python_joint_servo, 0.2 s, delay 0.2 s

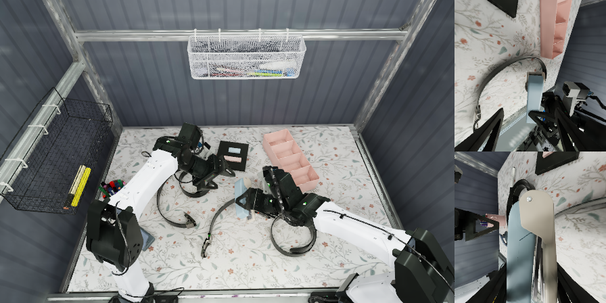R joints 42 81 52 -14 -14 55, 272 -13 147, 37 66 -66, 2 -71 -70, 60. L joints -21 102 91 -58 39 -37, 334 60 194, 3 -69 -72, 12 -71 69, 78. Camera -111 44 898, 62 0 -78, -1 -100 -1
right.servo_j([0.726, 1.421, 0.914, -0.244, -0.253, 0.966])
right.gripper.move(0.060)
left.servo_j([-0.363, 1.782, 1.593, -1.012, 0.678, -0.638])
left.gripper.move(0.078)

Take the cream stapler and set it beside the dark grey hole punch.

right.servo_j([0.726, 1.420, 0.909, -0.226, -0.245, 0.960])
right.gripper.move(0.049)
left.servo_j([-0.363, 1.782, 1.593, -1.007, 0.680, -0.638])
left.gripper.move(0.077)
